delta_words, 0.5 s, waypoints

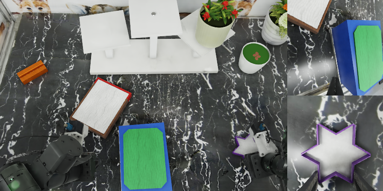R 335 818 184, -8 94 32, 97 -1 24, 58. L -133 727 158, 46 81 36, 88 -46 -10, 0. Camera 836, -1 90 44, 100 1 0

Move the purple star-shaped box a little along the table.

R right 25 up 37 away 44 tipaway 0 close 14 L right 0 tipaway 0
